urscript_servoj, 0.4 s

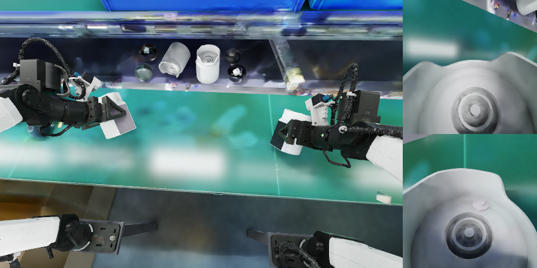R joints -7 83 43 -26 -22 2, 317 -287 70, 43 31 -85, 0 -94 -35, 81. L joints 7 86 56 -39 30 -6, 332 266 115, 37 -45 -81, 3 -87 50, 82. Camera 62 -37 601, 42 5 -91, 6 -100 -3
servoj([-0.1237, 1.4533, 0.7589, -0.4478, -0.3760, 0.0373]) # right
rq_move(36) # right
servoj([0.1260, 1.5073, 0.9820, -0.6788, 0.5184, -0.1103]) # left
rq_move(33) # left

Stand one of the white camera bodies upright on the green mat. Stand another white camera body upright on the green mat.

servoj([-0.0775, 1.2720, 0.5160, 0.0039, -0.2912, 0.0820]) # right
rq_move(147) # right
servoj([0.0980, 1.3824, 0.7866, -0.2146, 0.7409, -0.0399]) # left
rq_move(145) # left
